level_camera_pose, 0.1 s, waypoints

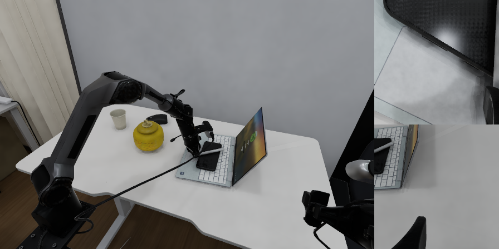R 269 326 209, 15 60 79, 96 10 -25, 100. L 37 588 619, 25 97 5, 25 -2 -97, 5. Camera 620, 0 58 82, 100 0 0
R567581302515560579596510475100 L509647405525597505525498403005

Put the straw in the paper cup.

L509642405524597506526499403005
